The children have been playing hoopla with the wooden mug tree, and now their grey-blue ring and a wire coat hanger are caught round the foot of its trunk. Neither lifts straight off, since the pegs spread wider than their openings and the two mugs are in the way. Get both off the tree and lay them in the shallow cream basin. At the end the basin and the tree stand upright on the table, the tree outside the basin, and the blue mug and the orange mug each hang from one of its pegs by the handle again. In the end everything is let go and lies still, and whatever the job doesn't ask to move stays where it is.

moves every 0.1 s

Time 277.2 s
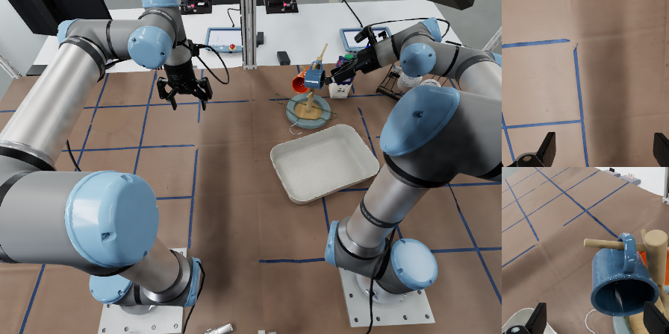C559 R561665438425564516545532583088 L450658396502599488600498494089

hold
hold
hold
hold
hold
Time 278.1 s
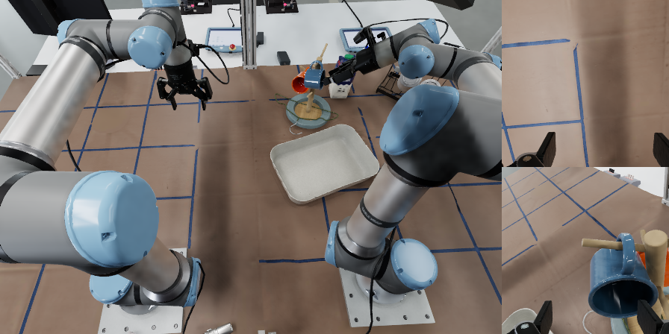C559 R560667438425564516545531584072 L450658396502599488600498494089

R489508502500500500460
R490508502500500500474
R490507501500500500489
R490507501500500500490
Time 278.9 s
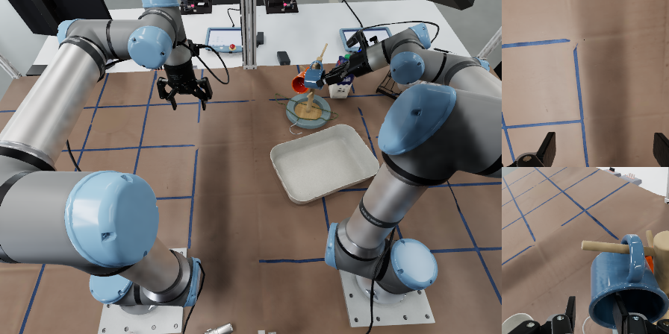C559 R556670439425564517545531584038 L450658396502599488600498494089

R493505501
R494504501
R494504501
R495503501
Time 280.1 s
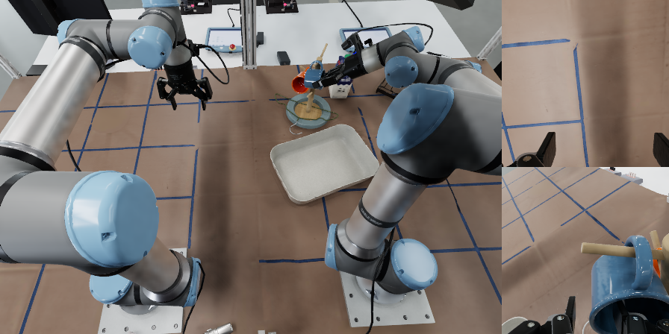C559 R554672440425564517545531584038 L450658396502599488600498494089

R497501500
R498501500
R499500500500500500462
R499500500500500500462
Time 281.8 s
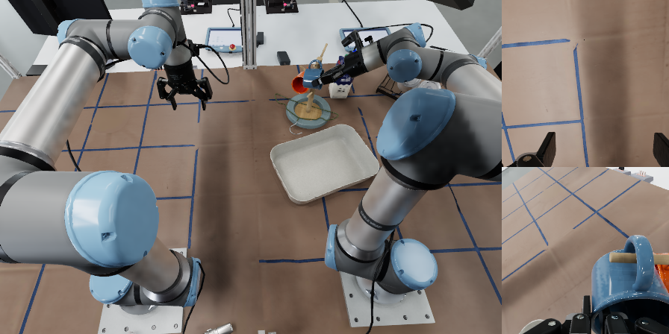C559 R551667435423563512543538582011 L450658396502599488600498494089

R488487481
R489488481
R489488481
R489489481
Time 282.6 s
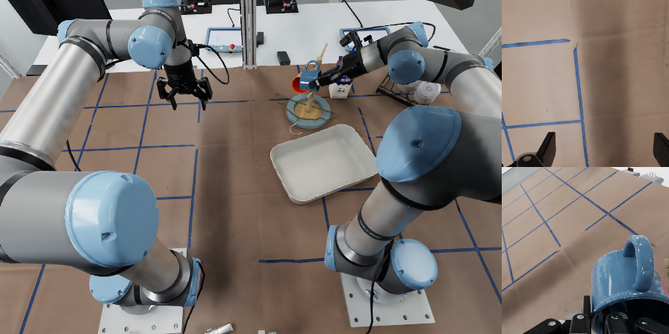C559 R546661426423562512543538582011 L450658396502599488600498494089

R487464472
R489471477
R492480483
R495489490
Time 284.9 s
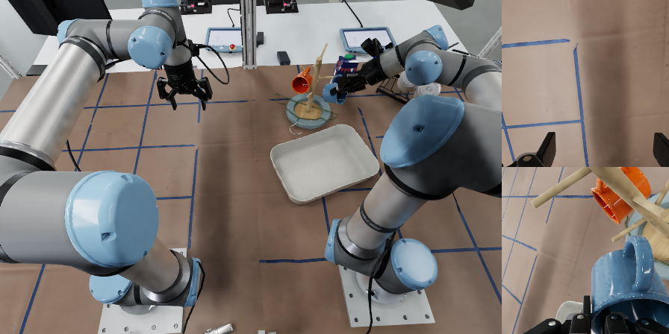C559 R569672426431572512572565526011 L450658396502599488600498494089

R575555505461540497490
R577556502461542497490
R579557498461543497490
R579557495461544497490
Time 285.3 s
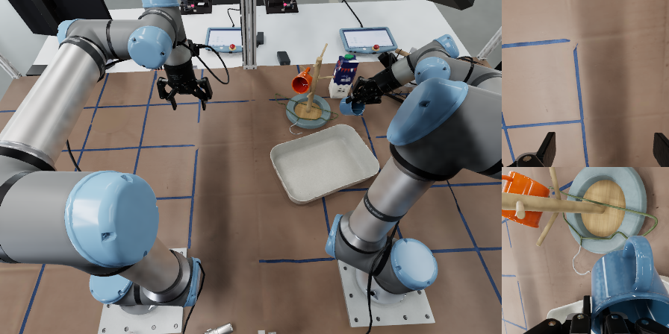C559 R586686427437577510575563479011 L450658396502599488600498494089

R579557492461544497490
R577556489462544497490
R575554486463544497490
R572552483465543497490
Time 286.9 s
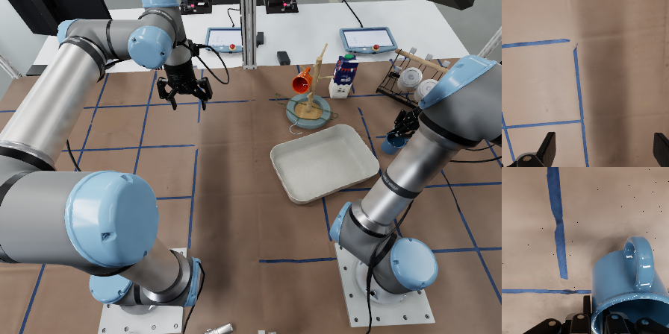C559 R634720415450586498505501400011 L450658396502599488600498494089

R503502498
R502502499
R501501499
hold
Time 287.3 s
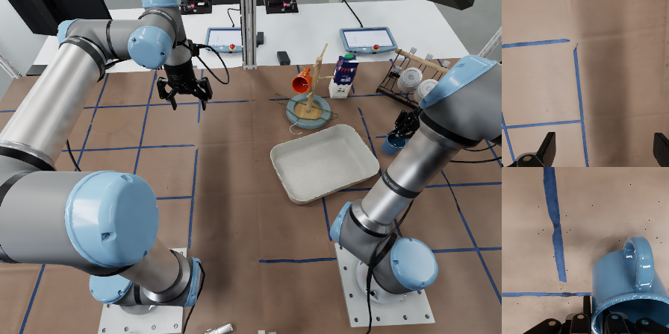C559 R635721415450586498504500400011 L450658396502599488600498494089

hold
R500501500
R500502500
R500503500
R500503500
R500504500
R499504500
R499505500
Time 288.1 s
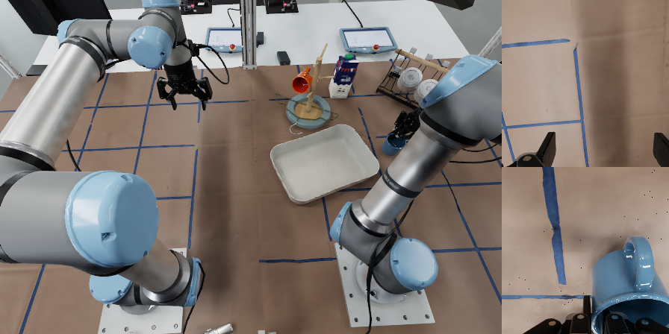C559 R635722415450586498504500400011 L450658396502599488600498494089

R499505500
R499505500
R499504500
R499503500
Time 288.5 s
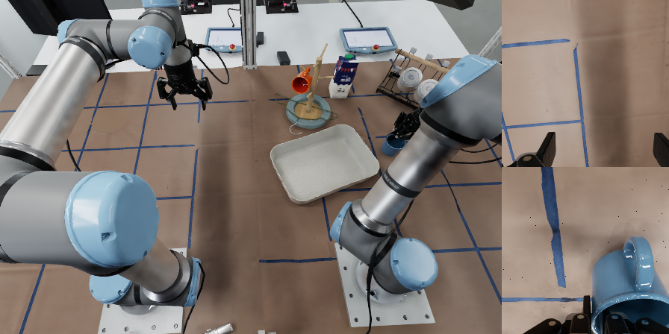C559 R635723415450586498504500400011 L450658396502599488600498494089

R499502500
hold
hold
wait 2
R500500500500500500527
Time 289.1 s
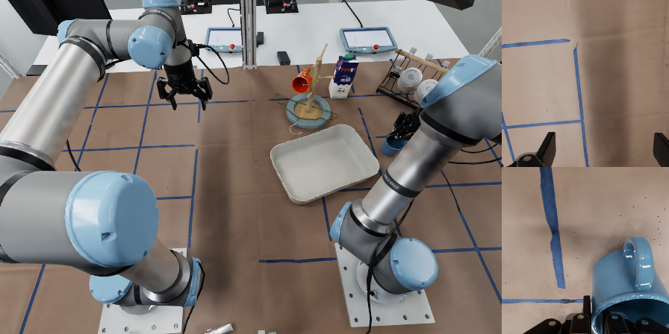C559 R635723415450586498504500400011 L450658396502599488600498494089

R500500500500500500527
R500499500500500500527
R501499500500500500527
R502497500500500500523
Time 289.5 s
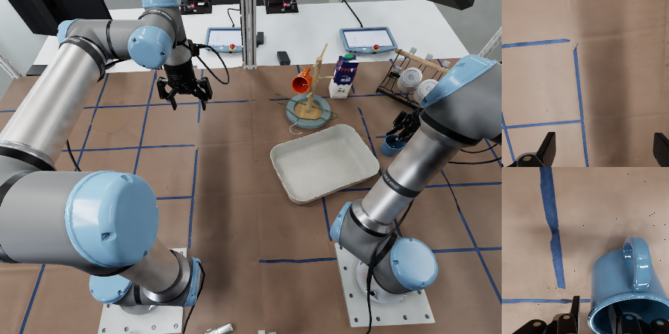C559 R635723415450586498504500400034 L450658396502599488600498494089

R502496500500500500507
R510482500
R518469501
R518471501
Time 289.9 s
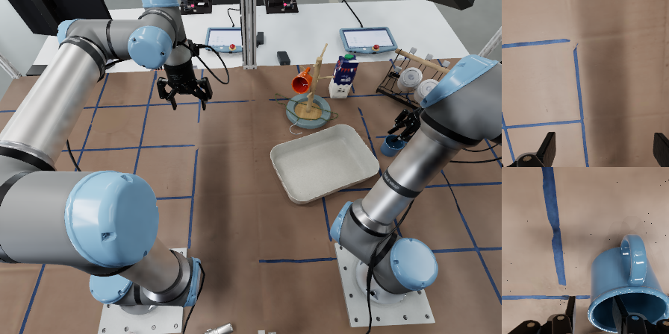C559 R636720415449586498504500400038 L450658396502599488600498494089

R514477500
R509485500
R505492500
R504495500
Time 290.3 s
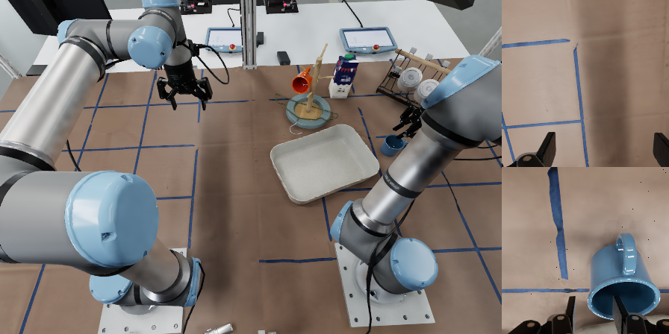C559 R639716415449586498504500400038 L450658396502599488600498494089

R503497500
R502498500
hold
hold
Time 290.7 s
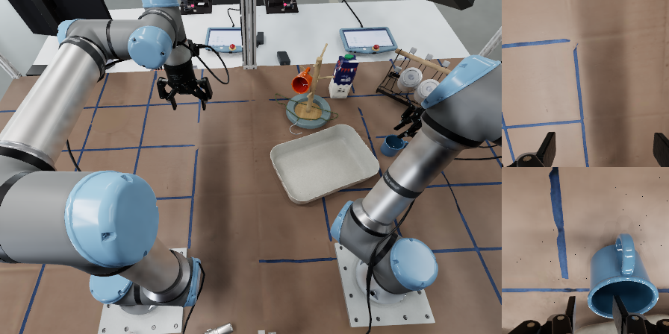C559 R639716415450586498504500400038 L450658396502599488600498494089

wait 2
L501501502
L504503508502501500500
L508506517504502500500
L514510529507504500500
L520514540510505499500
L527518551514507499500
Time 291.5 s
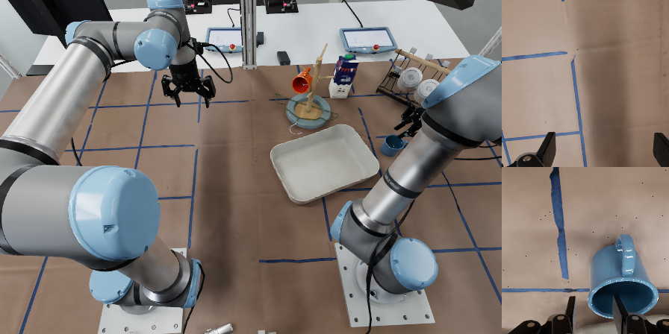C559 R640715415450586498504500400038 L453661402502600493600498491089

L534521561516508499500
L542524568519510498500
L550526573521511498500
L557527576523512498500
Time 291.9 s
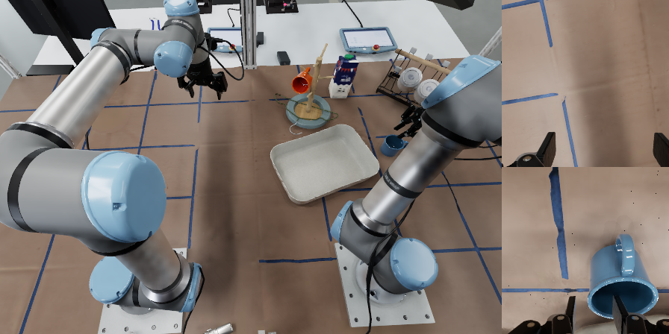C559 R639716415450586498504500400038 L462666418503600508599499484089

L565527577525512497500
L571527576526513497500
L577526573527513496500
L582525568528514495500
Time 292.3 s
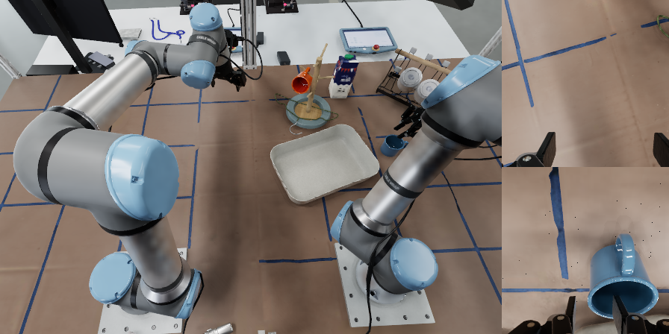C559 R639716415450586498504500400038 L477673437507596529596501473089

L586523562528514495500
L588521554528514494500
L589520546528514494500
L588518537527513493500
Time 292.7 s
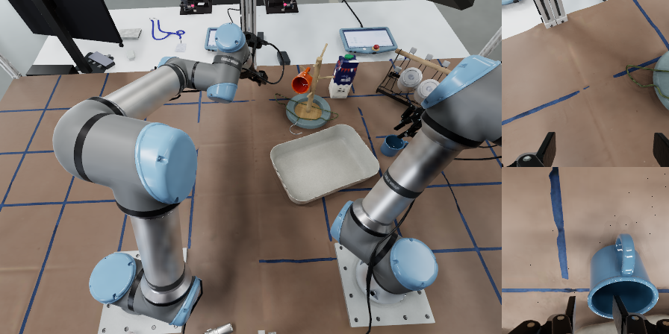C559 R639716415450586498504500400038 L498678451515586549593505463089

L585516529526513493500
L582514520525512493500
L577512513523511493500
L571510506521510493500
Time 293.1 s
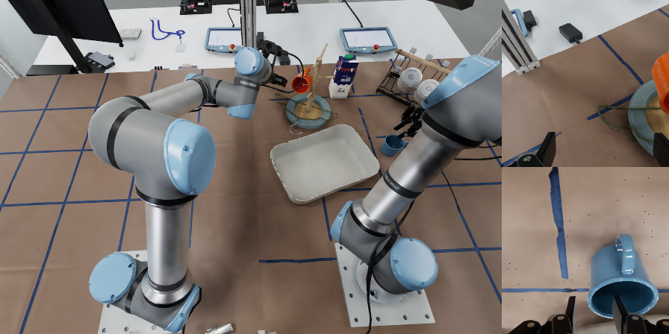C559 R639716415450586498504500400038 L517682457525573564589508455089

L563509501519509494500
L555508498517508494500
L546506496515507495500
L536505495512505496500
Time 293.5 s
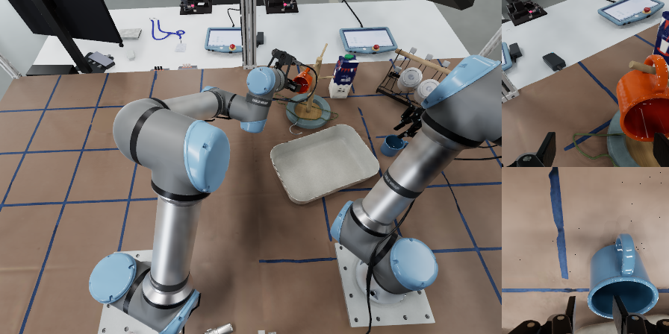C559 R639716415450586498504500400038 L531684458533561572586511450089

L526504496508504497500
L517503497505502498500
L510502498503501499500
L506501499
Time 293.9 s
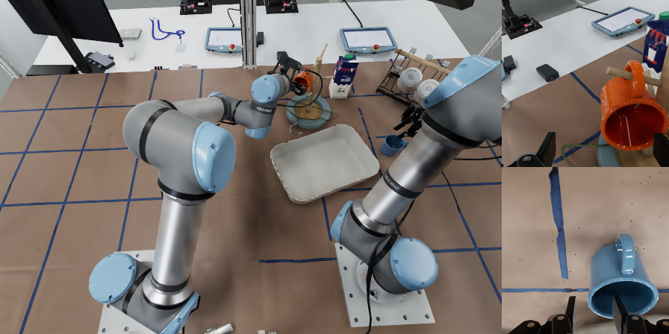C559 R639716415450586498504500400038 L536684457536557574585512449089

L503500499
hold
hold
hold
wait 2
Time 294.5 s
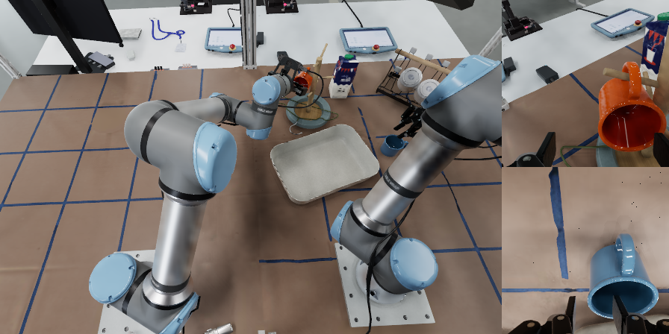C559 R639716415450586498504500400038 L536684457536556574585513449089

L502503503500500500460
L504504506499499499460
L505505508499499499460
L505506509
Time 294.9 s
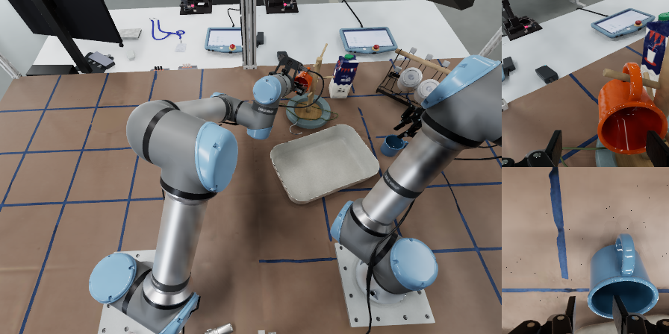C559 R639716415450586498504500400038 L537685458536556574586512450071

L505507509499500500460
L504507509500500500475
L504507509500500500489
L504506508500500500489
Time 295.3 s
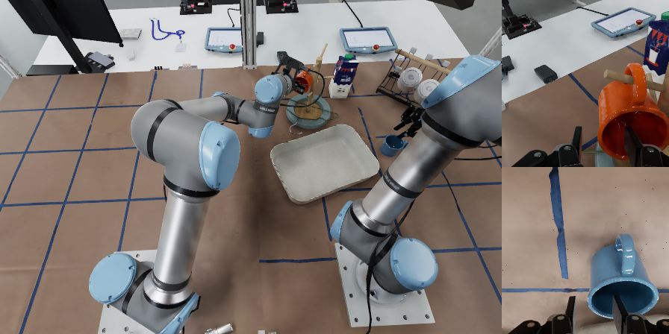C559 R639716415450586498504500400038 L538687460536556574586512450041

L503505507500500500495
L503505507
L503505506
L502504506
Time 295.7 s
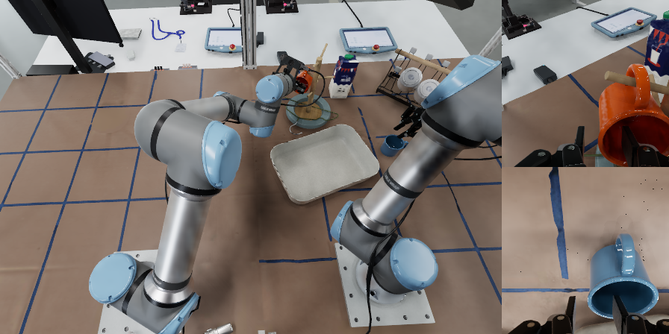C559 R639716415450586498504500400038 L539688461536556574586512450038

L502504505
L502503504
L501503504
L501503504
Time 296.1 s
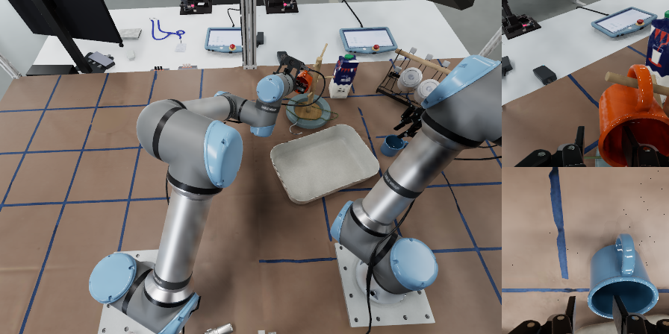C559 R639716415450586498504500400038 L540689463536556574586512450038

L501503504
L501503504
L501503503
L501503503
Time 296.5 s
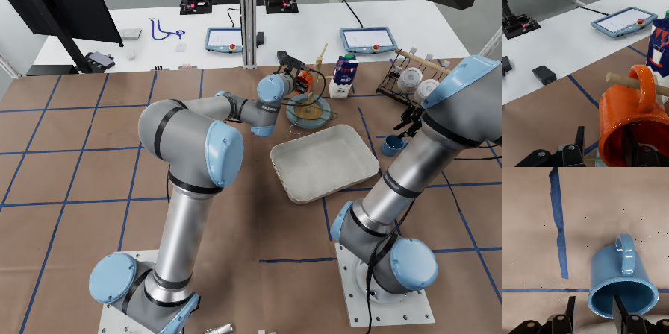C559 R639716415450586498504500400038 L540689463536556574586512450038

L501503503
L501502503
L501502503
L500501502
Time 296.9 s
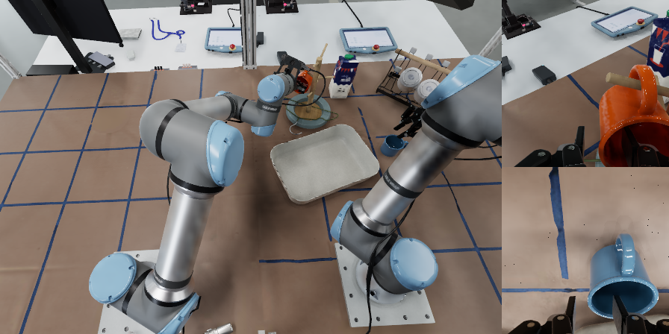C559 R639716415450586498504500400038 L540690464536556574586512450038

hold
L500500501500500500462
L499500500500500500462
L499500500500500500462
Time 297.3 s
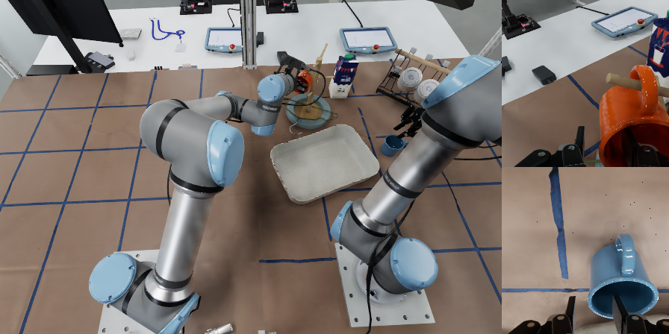C559 R639716415450586498504500400038 L540690464536556574586512450033

hold
L499500499500500500472
L499500499500500500487
L499500499500500500490
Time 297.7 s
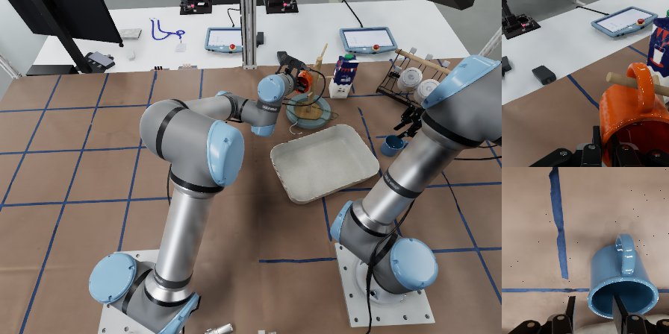C559 R639716415450586498504500400038 L540690464536556574586512450010

L499499500500500500490
L499499500500500500490
L494493500502499504490
L489486500505499509490
L483481503508498513490
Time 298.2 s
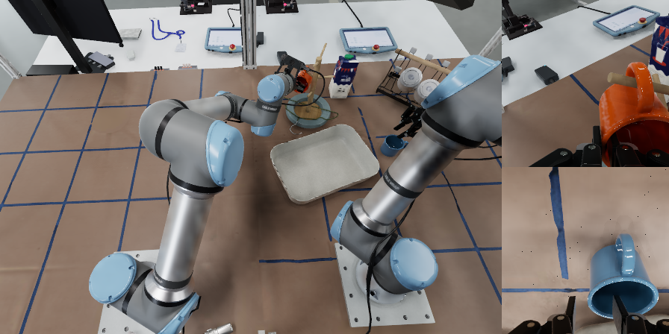C559 R639716415450586498504500400038 L539689464534556575585515450010

L479478506510498515490
L479479508508498512490
L480481509506499508490
L482484509503499505490
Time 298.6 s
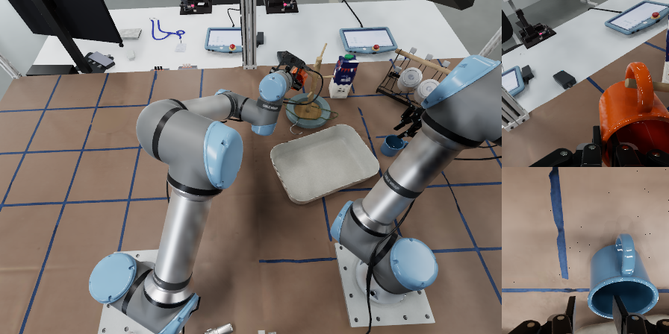C559 R639716415450586498504500400038 L534685466527555579584527453010

L483486509502499502490
L485488508
L487489507
L488490507
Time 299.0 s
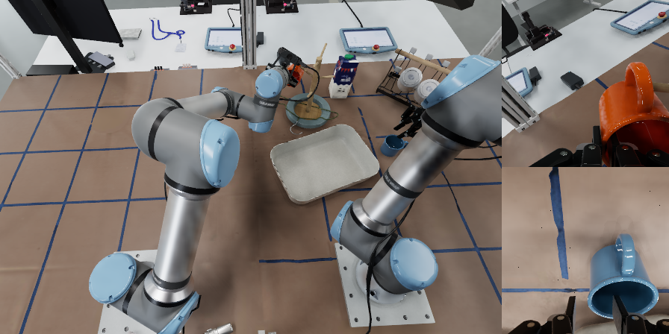C559 R639716415450586498504500400038 L530683468526554580584528453010

L489491506
L491492505
L489484506
L486475508
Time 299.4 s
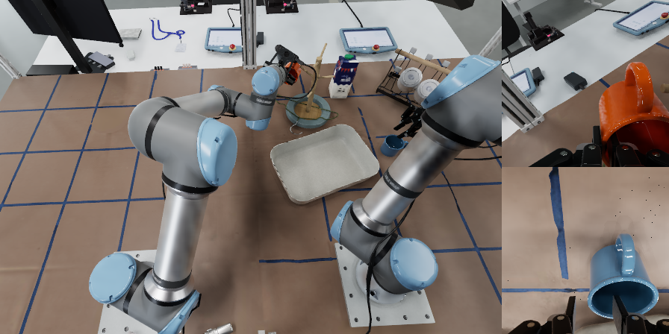C559 R639716415450586498504500400038 L528681469526554580584528454010

L488477507
L491481505
L495486504
L497491502
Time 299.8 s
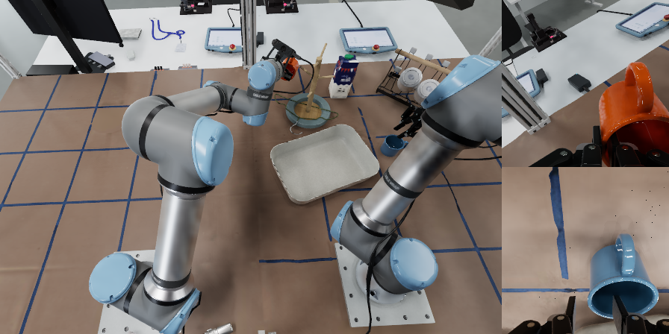C559 R639716415450586498504500400038 L525677470526554580584528454010

L499493502
L500494501
L500495501
L500497500
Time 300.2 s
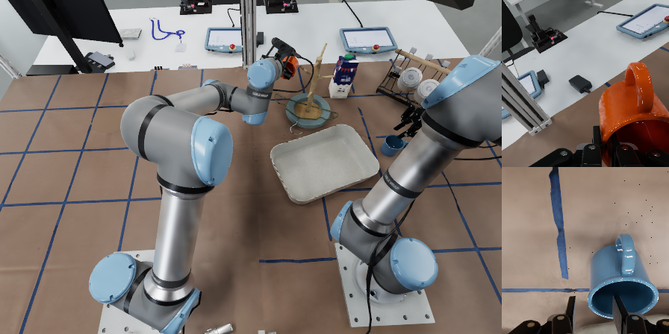C559 R639716415450586498504500400038 L525676470526554580584528454010

hold
hold
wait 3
L496502501499501501490
L484505502498505502490
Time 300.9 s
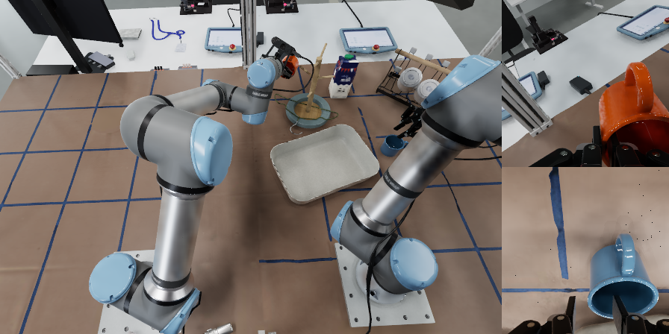C559 R639716415450586498504500400038 L525675470526554580584529454010

L466509502496510504490
L446512500495515505490
L429514496494521505490
L415512489495525503490
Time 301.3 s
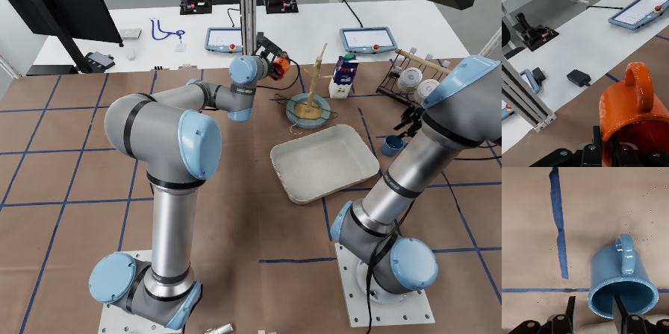C559 R639716415450586498504500400038 L513678471533558575577530443010

L408509480496527501490
L406503471499528498490
L411497465501527496490
L420492462503524494490
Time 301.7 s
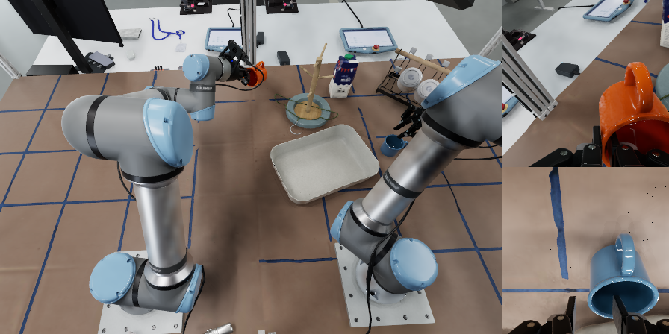C559 R639716415450586498504500400038 L491679465549559564562528427010

L434489464504520494490
L451489470504515494490
L469492479503509496490
L482495487502505497490
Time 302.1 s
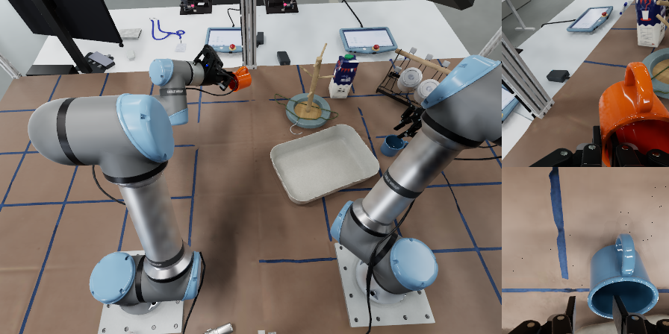C559 R639716415450586498504500400038 L478677457560555558553528420010

L491498493501503498490
L496499497
L498500499
hold
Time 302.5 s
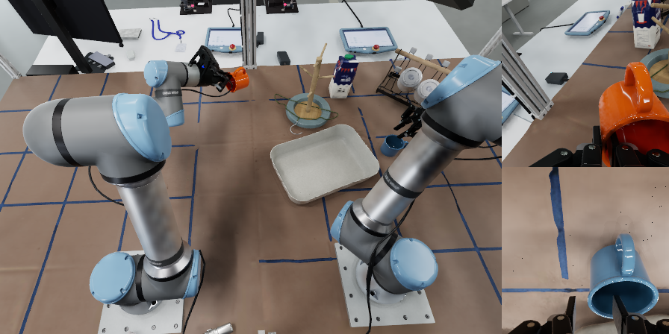C559 R639716415450586498504500400038 L477676456562554558551528419010

hold
R496490502
R491480505
R492480505
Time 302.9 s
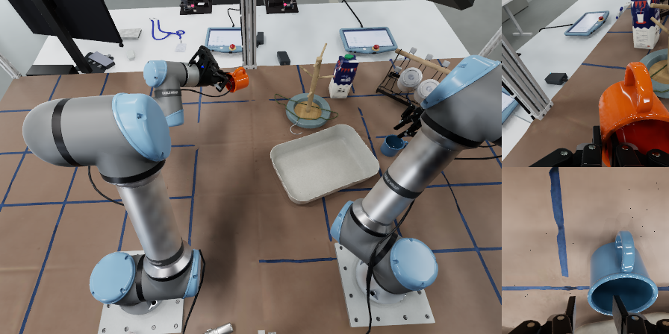C559 R639714415449586498504500400038 L477676456562553558551528419010

R493483505
R496489503
R497494502
R499496501
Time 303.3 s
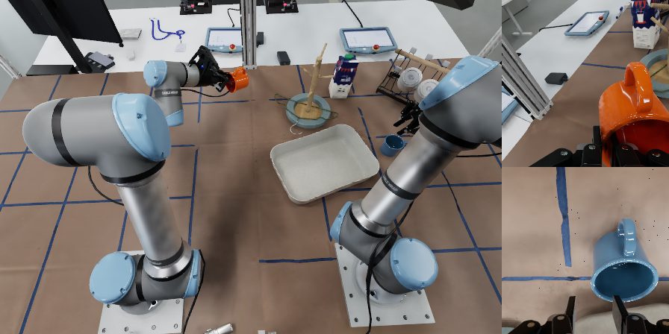C559 R637711416450586498504500400038 L477676456562554558551528419010

R499498501
hold
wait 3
R499502501
R493504506499502498500
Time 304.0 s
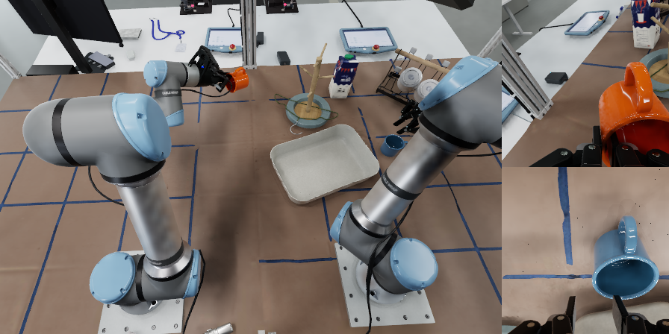C559 R637710417450586498504500400038 L477676456562554558551528419010

R485507513497504495500
R474511520496506492500
R462514528494509489500
R451516535494512486500
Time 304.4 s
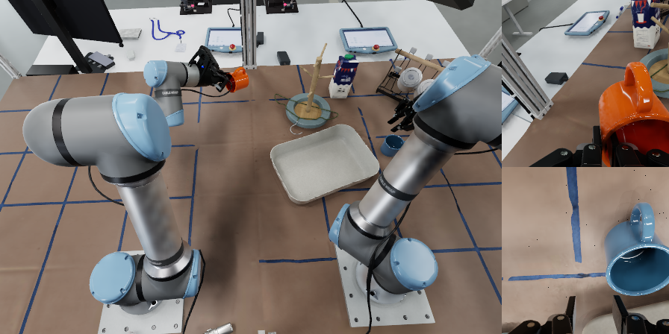C559 R632712421455589498499497400038 L477676456562554558551528419010

R441517540495514484500
R432517543497517483500
R425516544499519483500
R419514543501520484500
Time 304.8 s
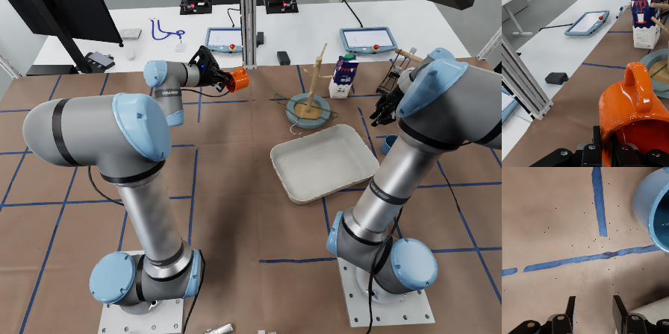C559 R616716431468595500486495401038 L477676456562554558551528419010

R416511541503521486500
R416508537504521488500
R420506532506520490500
R428504526506517493500
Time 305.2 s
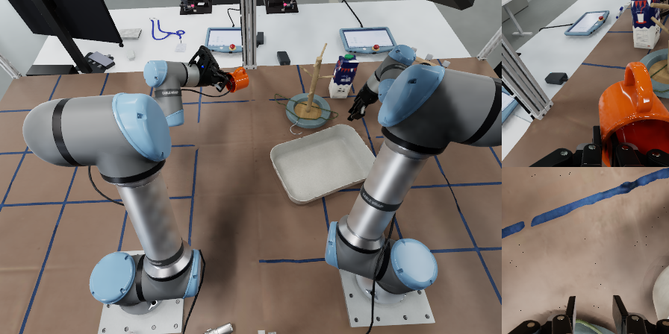C559 R596717440479597508469501405038 L477676456562554558551528419010

R439503519506514495500
R454502513504511497500
R470502507503507498500
R483502504501504499500
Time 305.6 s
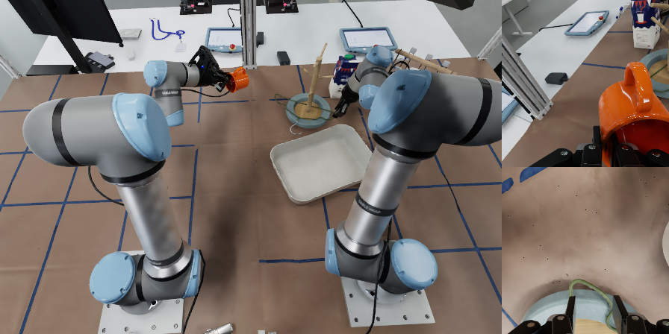C559 R584717444483598514460506409038 L477676456562554558551528419010

R491502501
R496502500
R499502500
R500502500
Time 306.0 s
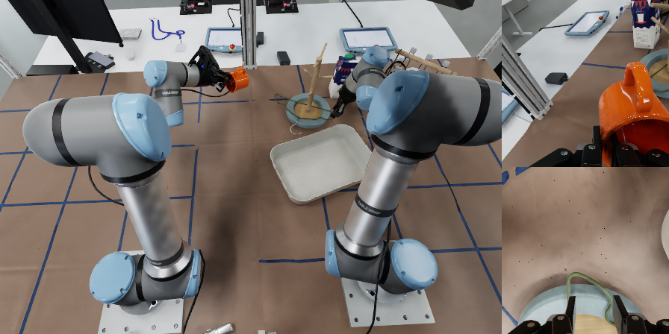C559 R583718444484598515459507409038 L477676456562554558551528419010

R500502500
hold
hold
hold
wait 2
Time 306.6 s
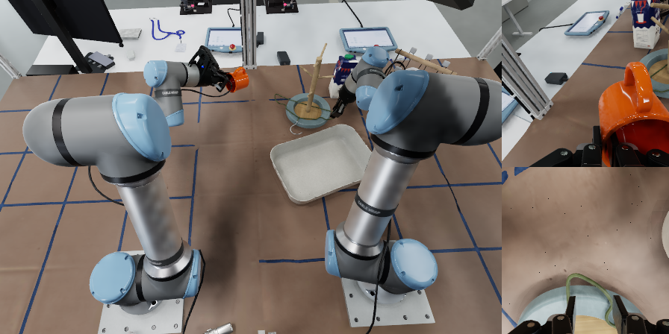C559 R583718444484598514459506409038 L477676456562554558551528419010

R500500500500500500532
R500500500500500500532
R500500500500500500532
R500500500500500500532
